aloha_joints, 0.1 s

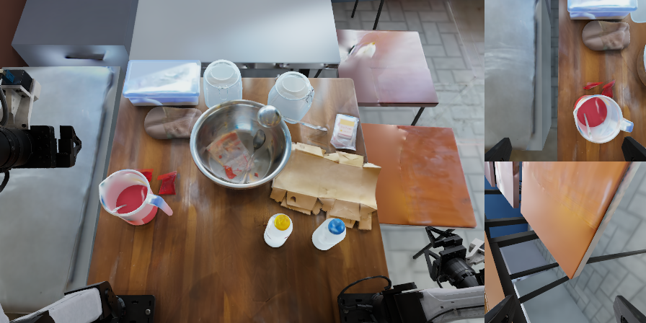R joints -81 119 32 -5 -53 -9, 167 -498 -51, 78 15 -60, -57 -21 -79, 85. L joints 13 76 98 -84 6 12, 271 356 325, 48 0 -88, 0 -100 0, 95. Camera -2 24 861, 41 -2 -91, -1 -100 1
[0.234, 1.323, 1.709, -1.468, 0.113, 0.205, 1.00, -1.414, 2.069, 0.550, -0.096, -0.918, -0.160, 0.90]

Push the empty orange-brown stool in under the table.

[0.234, 1.323, 1.709, -1.468, 0.113, 0.205, 1.00, -1.495, 2.358, 0.606, 0.169, -1.091, -0.075, 0.89]
